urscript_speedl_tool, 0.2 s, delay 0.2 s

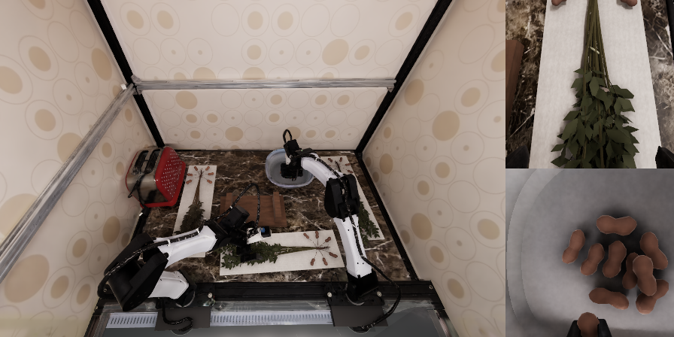R 180 849 658, -11 94 33, 99 10 6, 12. L 23 820 290, 66 75 3, 5 0 -100, 95. Camera 896, 0 77 64, 100 0 0

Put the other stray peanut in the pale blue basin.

speedl(in_tool([0.005, -0.001, -0.008, 0.02, 0.01, 0.01]), a=5) # right
rq_move(228) # right
speedl(in_tool([-0.007, 0.001, 0.001, -0.01, -0.03, -0.02]), a=5) # left
rq_move(0) # left
